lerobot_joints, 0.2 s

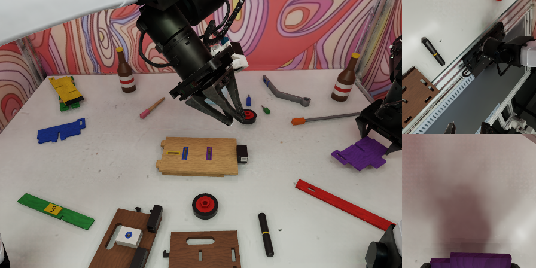R joints -20 99 65 -44 4 37, 321 -438 47, 16 -14 -98, -84 -53 -6, 57. L joints -48 113 116 -79 41 -24, 196 -74 236, -37 -59 -72, -34 -64 69, 21. Camera -127 -34 495, 74 2 -68, 0 -100 -3
{"right_j1.pos": -20.4, "right_j2.pos": 98.9, "right_j3.pos": 65.0, "right_j4.pos": -44.1, "right_j5.pos": 4.0, "right_j6.pos": 36.9, "right_grip.pos": 59, "left_j1.pos": -47.8, "left_j2.pos": 112.7, "left_j3.pos": 116.1, "left_j4.pos": -78.5, "left_j5.pos": 41.4, "left_j6.pos": -24.3, "left_grip.pos": 22}

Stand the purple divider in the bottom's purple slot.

{"right_j1.pos": -18.3, "right_j2.pos": 87.5, "right_j3.pos": 58.8, "right_j4.pos": -45.7, "right_j5.pos": -4.7, "right_j6.pos": 35.7, "right_grip.pos": 17, "left_j1.pos": -47.8, "left_j2.pos": 112.7, "left_j3.pos": 116.1, "left_j4.pos": -78.5, "left_j5.pos": 41.4, "left_j6.pos": -24.3, "left_grip.pos": 22}
